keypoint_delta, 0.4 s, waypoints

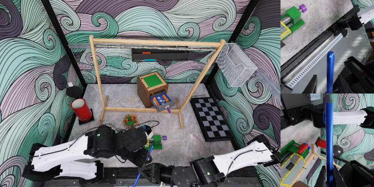R 5 613 108, -92 35 20, -37 -92 -10, 9. L 26 602 153, 58 81 -1, 68 -50 -54, 33. Camera 888, 0 76 65, 100 0 0

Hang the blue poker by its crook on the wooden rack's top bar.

R500500501498494500504511502 L470463505502498494496502500
